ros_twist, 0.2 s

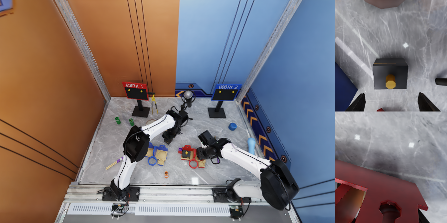R 211 -169 46, 21 12 -97, 14 -99 -10, 52. L 324 32 70, 10 10 -99, 78 -63 1, 67. Camera -122 41 892, 63 1 -78, 1 -100 -1

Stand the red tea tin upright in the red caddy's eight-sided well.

right_twist: {linear: {x: 0.000, y: 0.000, z: 0.000}, angular: {x: 0.01, y: -0.01, z: -0.01}}
right_gripper: {position: 0.045}
left_twist: {linear: {x: 0.000, y: 0.000, z: 0.000}, angular: {x: 0.00, y: 0.00, z: 0.00}}
left_gripper: {position: 0.067}
